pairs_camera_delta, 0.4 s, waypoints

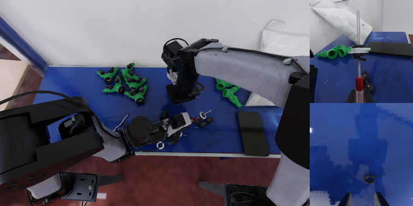R 93 -6 571, -2 44 90, 95 -28 16, 30. L 117 61 488, 94 -25 22, 31 90 -29, 10. Camera 549, -4 -43 -90

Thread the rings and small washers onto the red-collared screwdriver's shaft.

R: position x=+6 y=-2 z=+11 rotation rx=+1.1 ry=+2.7 rz=-0.8 grip=+1 | L: position x=+0 y=+0 z=+0 grip=-10
